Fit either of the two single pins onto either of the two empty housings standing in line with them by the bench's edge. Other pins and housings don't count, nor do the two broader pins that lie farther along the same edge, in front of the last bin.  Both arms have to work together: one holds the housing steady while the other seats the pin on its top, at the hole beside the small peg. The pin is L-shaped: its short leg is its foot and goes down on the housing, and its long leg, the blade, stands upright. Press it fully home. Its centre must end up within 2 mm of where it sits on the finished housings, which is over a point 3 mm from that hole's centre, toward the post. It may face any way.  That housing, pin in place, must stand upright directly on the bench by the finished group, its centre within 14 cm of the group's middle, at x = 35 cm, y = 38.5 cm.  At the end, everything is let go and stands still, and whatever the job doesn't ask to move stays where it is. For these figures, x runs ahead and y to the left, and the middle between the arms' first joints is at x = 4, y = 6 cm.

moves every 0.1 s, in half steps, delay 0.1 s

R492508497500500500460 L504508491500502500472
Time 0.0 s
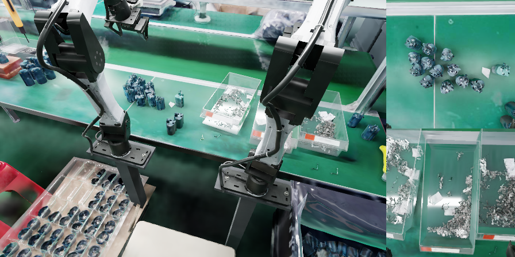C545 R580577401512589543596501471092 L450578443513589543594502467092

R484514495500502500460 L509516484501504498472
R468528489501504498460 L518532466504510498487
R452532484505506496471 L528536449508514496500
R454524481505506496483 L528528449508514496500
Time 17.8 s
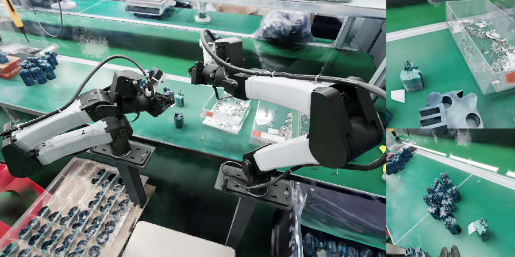C545 R498595415441532575580534549001 L481620408567539563570495429031

L512492491502510497490
L509496492501508498490
L506498495
L502500497
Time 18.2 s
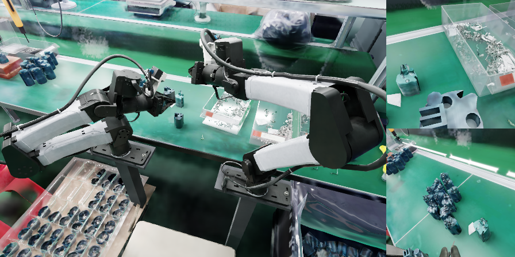C545 R498595415441531575580534549001 L482619408569537562568494427031

L502500497
hold
hold
hold
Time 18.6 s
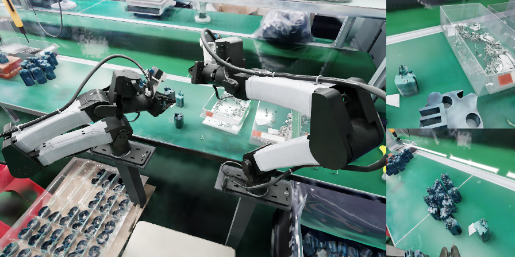C545 R498594414441531575580534549001 L482619407570537561567494426031

R499498502502498501500 L503496502501504498490
R498496503504496501500 L504494505500508497490
R492490507509490502500 L506486515500518497490
R488490509512484504500 L511484516500530497490
R484490511515476504500 L520478507497550498490
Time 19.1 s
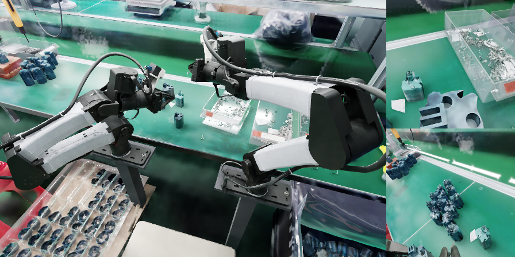C545 R498589416438523575578533554001 L480617413569535563569493428031

R479496512516472502500 L528466493498566493490
R474498508516468502500 L532452484501576488490
R472498507516464502500 L532444477505580484490
R472500504516464502500 L527442478510578480490
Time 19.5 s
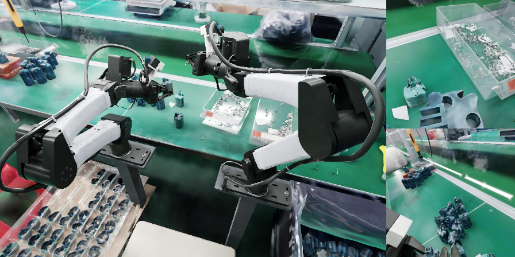C545 R496584419428510569569527567001 L480615417581540543551487415031

R472498504518464503500 L520442483512574477490
R470500503518464503500 L516444492518568476490
R470504503516464505500 L515444504525564476490
R469512502515466504500 L510448513534554475490
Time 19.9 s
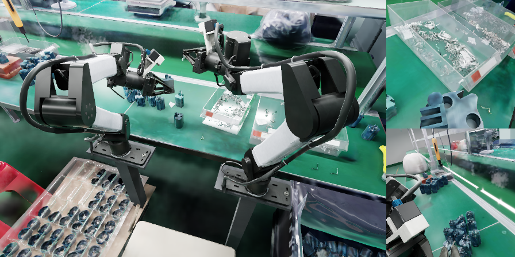C545 R493581421418498557556519581001 L482611414593537509520472406031

R473516500512468504500 L504454521540542477490
R478518499508476503500 L502464521542530481490
R482518501506478502500 L502472521538520483490
R480518503506480502500 L501478518528514486490
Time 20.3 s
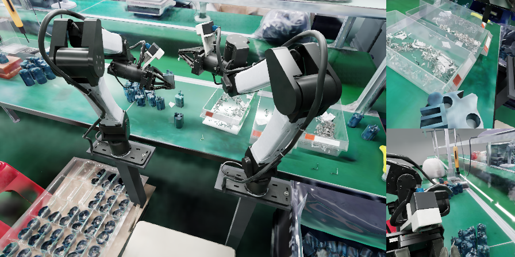C545 R489582421411490545544510589001 L482608415595530492499479402031

R485518506502482501500 L501482516518508489490
R488514506499486502500 L499484514514502491490
R492504507498492503500 L499484512509498492490
R494498508 L500484510503496492490
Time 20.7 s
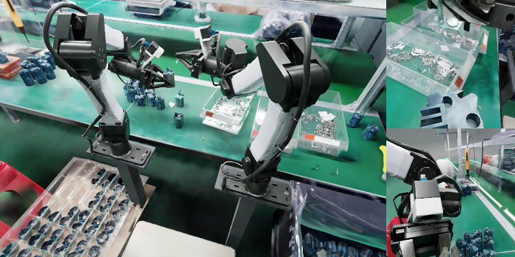C545 R488584421408489538538507592001 L483607416595529490494486401031

R496498509 L500484510500496493490
R497498510 L500482510499496492490
R497498510 L500482510499496492490
R496498512 L500484510498496493490
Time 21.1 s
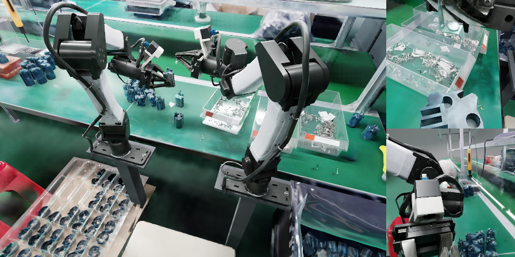C545 R487584421408488537536508593001 L483606416595528490493487401031

R496500512 L500486510498496493490
R496498512 L500486510498496493490
R497498510 L500488510498496493490
R497498510 L500488510498496493490
R496498512 L500488510498496493490
R497498510 L500488510498496493490
R497498510 L500488510496496495490
R497498510 L500488510496496495490
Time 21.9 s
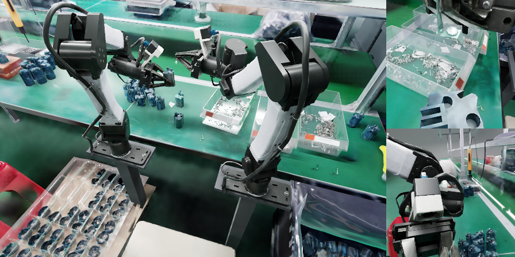C545 R487584421408488537536508593001 L483606416595528490493488401031

R497498510 L500492507496496495490
R497498510 L498494506496496495490
R497500510 L498494506495496496490
R500500507 L498494506495496496490
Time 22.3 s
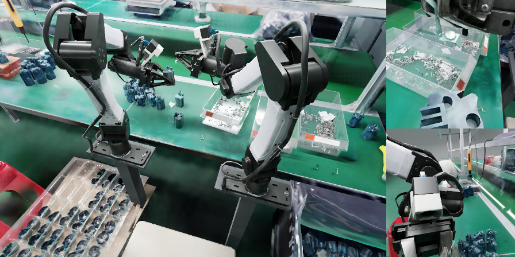C545 R487584421408488537536509593001 L483605417596528491494489401031

L499494504495496496490
L499494504495496496490
L499494504495496496490
L499494504495496496490
L499494504495496496490
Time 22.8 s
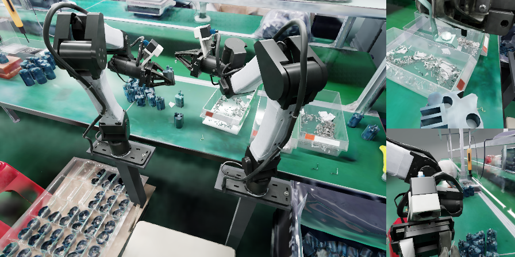C545 R487584422408488537536509593001 L483605417596528491494489401031

L499496504
L500496503
hold
hold
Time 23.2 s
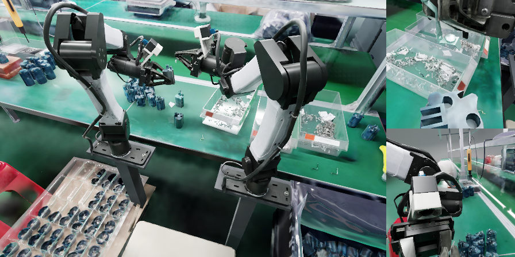C545 R487584422408488537536509593001 L483605417596526492495487401031

hold
hold
R494500501
R492500501
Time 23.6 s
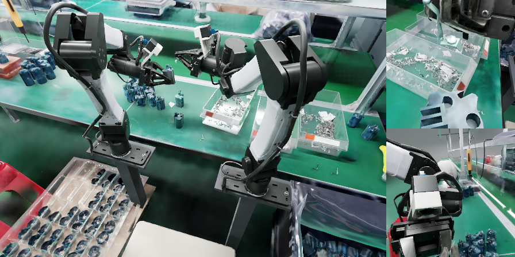C545 R487584422408488537536509593001 L483604417596526492495487401031

R482500501
R474502501
R477502500
R476506499
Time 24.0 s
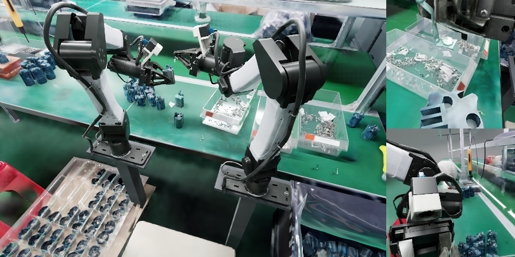C545 R485584422408488536535509593001 L483604417596526492495486401031

R477506500
R480506500
R486508502
R489512502
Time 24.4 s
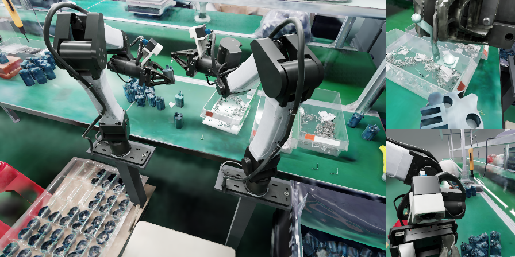C545 R483584422408488536535511593001 L483604417596526492495486401031

R488514499
R489514494
R491514496
R492516494
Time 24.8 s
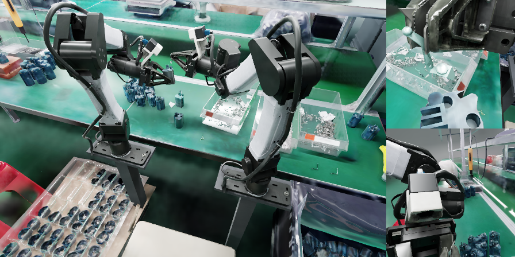C545 R483585423408487537536510593001 L483604417596526492495486401031

R492516494
R493514492
R493514492
R493514492
R493514492
R493514492
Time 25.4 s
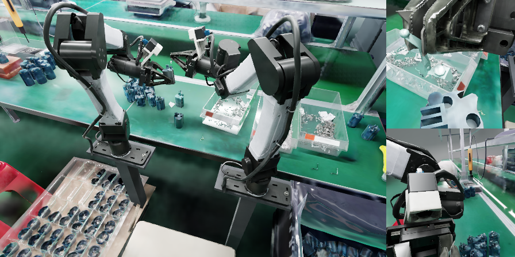C545 R483585423408487537536509593001 L483604417596526492495486401031

R495514494
R498516496
R500512497
R500512497
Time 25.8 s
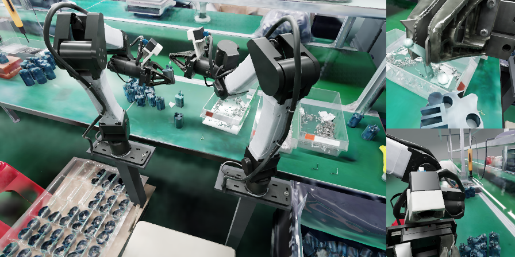C545 R482586423408487537536509593001 L483604417596526492495486401031

R500512497
R501512496
R499512494
R499512494
R500510497
R500510497
R500510497
R500510497
R500510497
R500510497
R500506497
R500504497
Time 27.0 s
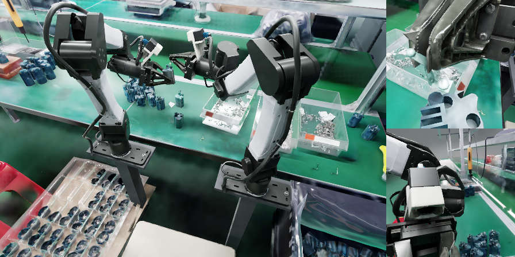C545 R482587423408488537536509593001 L483604417596526492495487401031

hold
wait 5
R498500499
R498500499
R497502498
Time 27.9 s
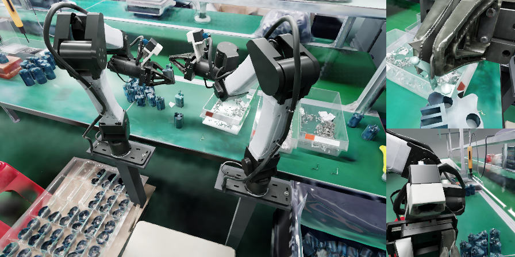C545 R482587422408488537536510593001 L483604417596526492495487401031

hold
R497502500
hold
hold
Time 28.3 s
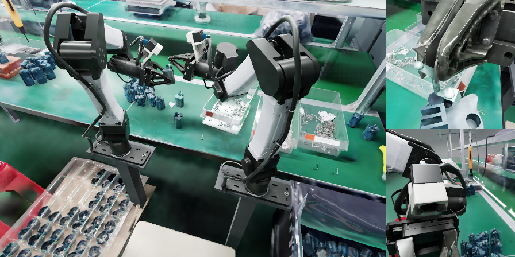C545 R481588422408488537536510593001 L483604417596526492495487401031

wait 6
R500500500
R500502500
R500506497
R500512497
R502518497
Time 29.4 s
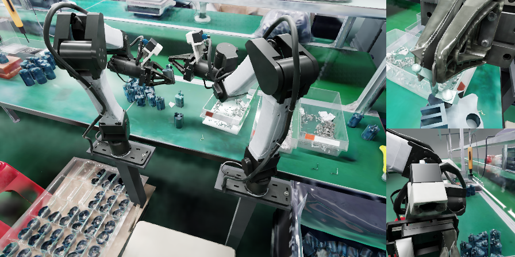C545 R481588422408487537536509593001 L483604417596526492495487401031

R502524497
R502524497
R502526497
R502528497
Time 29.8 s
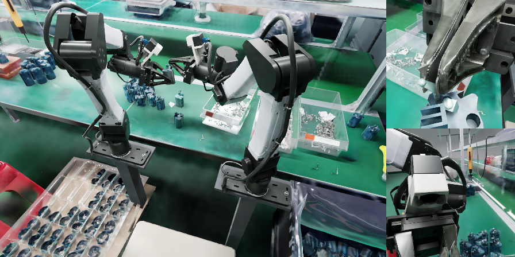C545 R481590422408487538537508593001 L483604417596526492495487401031

R504532495
R504532495
R504536495494500498500
R504538495491500498500
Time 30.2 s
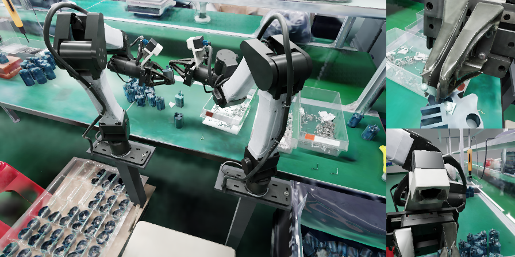C545 R482591421409485538537506593001 L482605417596527492495486401031

R504540495490500497500
R502538497488498496500 L500496503
R504536498486498495500 L502494504
R504528498486498495500 L502494504
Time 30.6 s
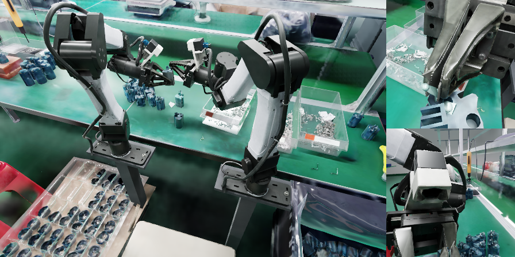C545 R482592421409483538538505593001 L482605417596528491495486401031

R501518498486498495500 L503494502
R501510498488498496500 L502492501
R500498500491498496500 L502490501500498493490
R502498501492498497500 L503490502500498493490
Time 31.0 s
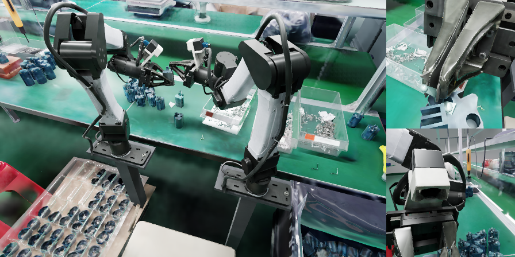C545 R482592421409486539538508592001 L482606417595529491495486401031

L503490502500498493490
L503490502500498493490
L503490502500498493490
L503490502500498493490
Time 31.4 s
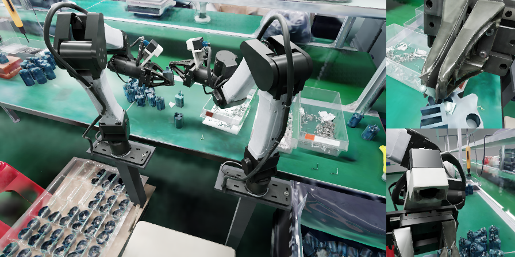C545 R482592421409487539538509592001 L482606417595529491495486401031

L503490502500498493490
L503490502500498493490
L503492502500498493490
L502494501
